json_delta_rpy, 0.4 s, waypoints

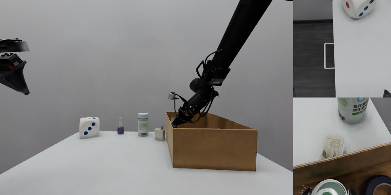R 453 -119 73, 22 67 -70, 95 -32 -1, 31. L 258 333 205, 70 -6 -71, -8 -100 0, 78. Camera -37 -12 194, 100 1 -3, 1 -100 -1

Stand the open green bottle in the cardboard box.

{"right": {"position": {"x": -4.6, "y": 3.0, "z": -23.7}, "rotation": {"roll": 1.5, "pitch": 0.8, "yaw": 0.9}, "grip": 0.52}, "left": {"rotation": {"roll": 0.0, "pitch": 0.0, "yaw": 0.1}, "grip": 0.95}}
